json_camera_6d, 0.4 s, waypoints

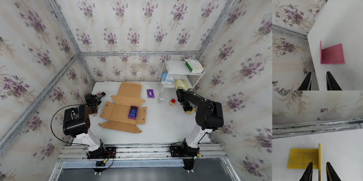R 499 172 788, 69 53 48, -11 74 -66, 25. L -399 60 868, -22 -40 89, 55 71 45, 26. Camera 788, 1 -64 -77
{"right": {"position": [0.499, 0.172, 0.788], "rotation": [0.711, -0.403, -0.576, -0.112, 0.745, -0.658], "gripper": 0.025}, "left": {"position": [-0.399, 0.060, 0.868], "rotation": [0.810, -0.584, -0.062, 0.546, 0.709, 0.447], "gripper": 0.026}}

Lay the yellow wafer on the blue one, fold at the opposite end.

{"right": {"position": [0.499, 0.171, 0.787], "rotation": [0.711, -0.403, -0.577, -0.112, 0.745, -0.658], "gripper": 0.011}, "left": {"position": [-0.399, 0.060, 0.867], "rotation": [0.809, -0.584, -0.065, 0.546, 0.707, 0.450], "gripper": 0.026}}
